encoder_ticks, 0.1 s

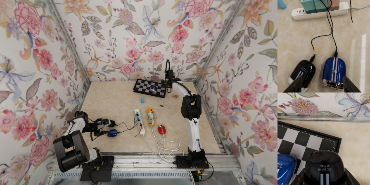R joints 11 138 122 -34 5 7, 612 -202 108, 63 3 -77, 2 -100 -3, 57. L joints 25 76 37 -55 48 106, 206 264 91, 27 -69 -67, -96 -24 -14, 63. Camera -137 34 890, 64 1 -77, 0 -100 -1
2173,3621,3439,1656,2106,2133,57,2337,2910,2468,1418,2591,3259,63

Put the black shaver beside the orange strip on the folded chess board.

2198,3731,3565,1643,2261,2271,46,2358,2896,2404,1434,2572,3298,65
